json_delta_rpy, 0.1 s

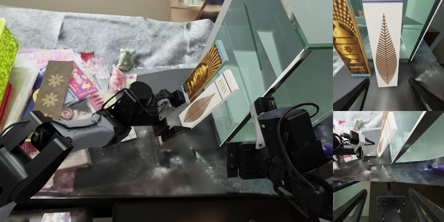R 182 -272 267, 51 -3 -86, 4 -100 6, 91. L 355 -186 75, 17 -93 -33, -98 -17 -1, 85. Camera -11 3 830, 44 -17 -88, -6 -99 15

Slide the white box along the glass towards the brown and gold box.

{"right": {"position": {"x": 2.5, "y": -0.5, "z": 0.2}, "rotation": {"roll": 0.0, "pitch": -0.4, "yaw": 0.0}, "grip": 1.00}, "left": {"position": {"x": 3.8, "y": -6.9, "z": -8.9}, "rotation": {"roll": 0.7, "pitch": 1.0, "yaw": 0.9}, "grip": 0.92}}
